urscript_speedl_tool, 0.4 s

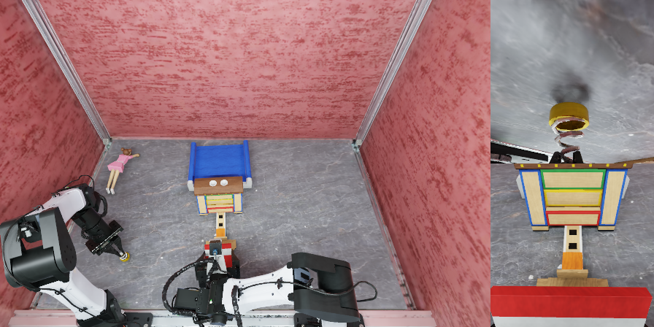R -77 789 298, -5 42 91, 100 0 5, 78. L -396 840 324, 34 90 -26, 64 -2 77, 10. Camera 893, 0 77 64, 100 0 0

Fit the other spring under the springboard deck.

speedl(in_tool([0.000, 0.000, 0.000, 0.00, 0.00, 0.00]), a=5) # right
rq_move(56) # right
speedl(in_tool([-0.157, 0.015, -0.045, 0.21, 0.01, 0.43]), a=5) # left
rq_move(239) # left
